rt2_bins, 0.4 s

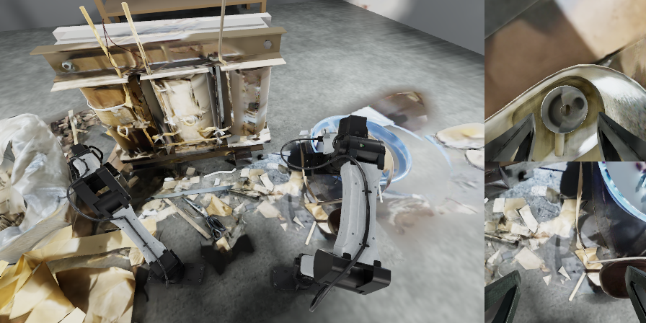R 278 -267 309, 49 2 -87, 3 -100 0, 98. L 366 628 59, 25 25 -93, 78 -63 5, 57. Camera -126 -25 829, 63 3 -78, 4 -100 -1

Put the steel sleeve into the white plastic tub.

0 128 128 128 128 128 128 0 124 127 169 138 122 132 111
